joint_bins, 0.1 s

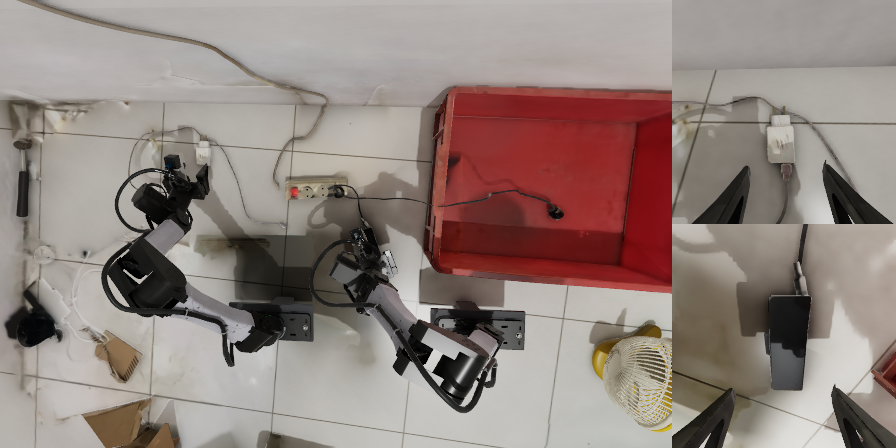R joints 63 114 49 -19 6 42, 155 12 96, 13 6 -99, 35 -94 -1, 81. L joints 42 137 63 22 33 34, 413 507 81, 75 -6 -66, -7 -100 1, 62. Camera 349 -30 1201, -8 12 -99, 0 -99 -12

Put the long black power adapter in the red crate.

127 137 130 134 127 128 228 128 128 128 128 128 128 170
